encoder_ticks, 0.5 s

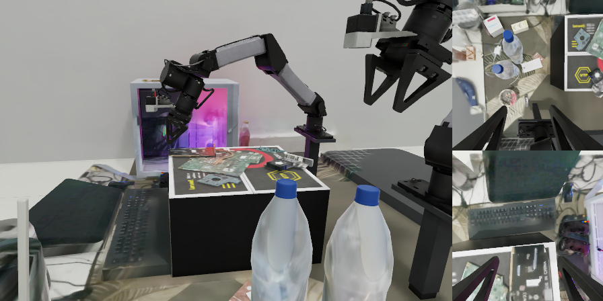R joints 19 142 127 -51 10 22, 556 -147 272, 43 -3 -90, -10 -100 -1, 91. L joints 19 61 70 -76 9 18, 213 363 448, 41 -1 -91, -1 -100 1, 68. Camera 543 806 507, -16 -94 -29, -99 16 1
2267,3668,3497,1473,2167,2300,91,2270,2737,2850,1179,2151,2256,68

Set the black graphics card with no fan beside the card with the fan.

2268,3677,3410,1547,2169,2300,92,2270,2737,2850,1179,2152,2256,69
